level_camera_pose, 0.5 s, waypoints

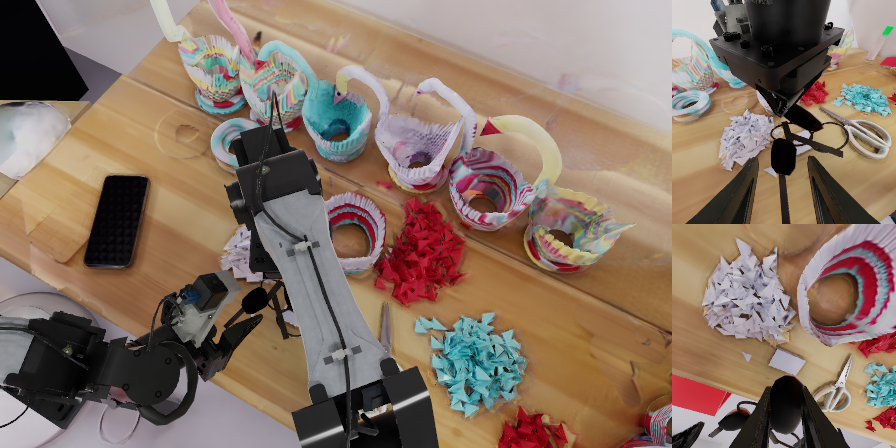R -55 671 238, 1 100 2, 100 -1 1, 29. L -124 662 180, 68 44 59, 66 -1 -75, 52. Camera 778, 0 91 41, 100 0 0
R486668310501600502600499501029 L469665295568544559566499425052

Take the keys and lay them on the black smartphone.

R486668310501600502600499501015 L471668296567547557564501423050
